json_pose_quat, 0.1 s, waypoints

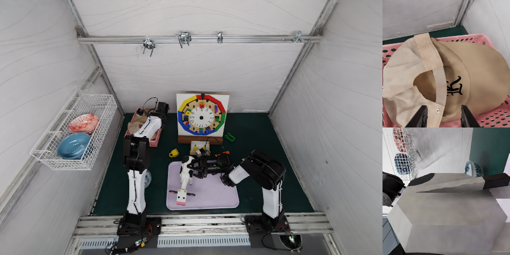R 227 66 132, -4 100 1, 1 1 -100, 69. L 543 331 140, 47 65 -60, 88 -42 23, 35. Camera -121 64 881, 64 -1 -77, -2 -100 0
{"right": {"position": [0.227, 0.066, 0.132], "rotation": [0.709, -0.705, -0.019, 0.010], "gripper": 0.069}, "left": {"position": [0.543, 0.331, 0.140], "rotation": [0.144, -0.729, -0.518, -0.423], "gripper": 0.035}}

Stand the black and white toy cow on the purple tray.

{"right": {"position": [0.228, 0.065, 0.120], "rotation": [0.705, -0.709, -0.016, 0.018], "gripper": 0.054}, "left": {"position": [0.543, 0.331, 0.139], "rotation": [0.146, -0.730, -0.517, -0.422], "gripper": 0.036}}
